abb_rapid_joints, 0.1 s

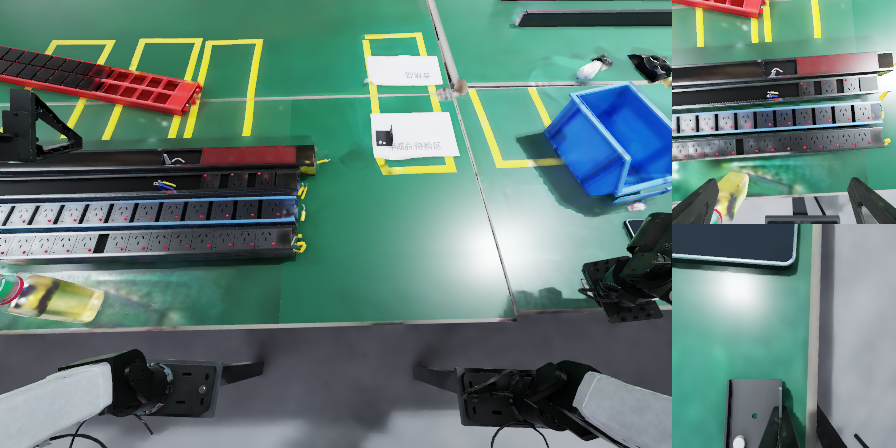R joints -35 81 28 -15 24 44, 173 -512 18, 5 -52 -85, -99 -11 1, 2. L joints 13 76 97 -84 5 12, 269 355 319, 47 1 -88, -1 -100 -2, 95. Camera 59 1 563, 42 2 -91, 3 -100 -1
T_ROB_R: MoveAbsJ [-34.5,80.8,27.6,-15.3,23.9,44.3], vmax, fine, tool0;
T_ROB_R: g_MoveTo 1.6;
T_ROB_L: MoveAbsJ [13.0,75.7,97.4,-84.2,5.4,12.4], vmax, fine, tool0;
T_ROB_L: g_MoveTo 94.6;

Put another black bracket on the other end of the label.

T_ROB_R: MoveAbsJ [-33.6,77.5,30.9,-22.5,24.2,45.3], vmax, fine, tool0;
T_ROB_R: g_MoveTo 0.0;
